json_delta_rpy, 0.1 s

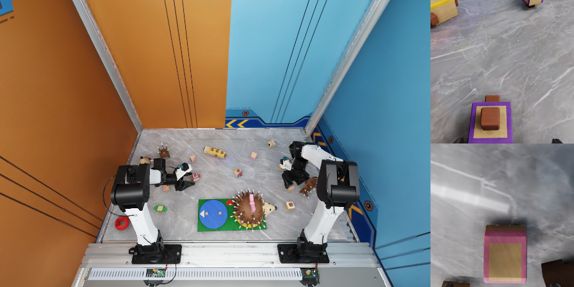R 299 -337 51, -19 -5 -98, 30 -95 -1, 65. L 347 190 33, 29 -83 -48, -94 -34 2, 63. Camera -124 56 884, 65 0 -76, 0 -100 -1

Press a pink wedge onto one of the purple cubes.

{"right": {"position": {"x": -0.4, "y": -0.3, "z": -3.1}, "rotation": {"roll": 0.0, "pitch": -0.2, "yaw": 0.0}}, "left": {"position": {"x": 1.3, "y": -2.5, "z": -1.7}, "rotation": {"roll": -0.1, "pitch": 0.0, "yaw": -0.1}, "grip": 0.64}}
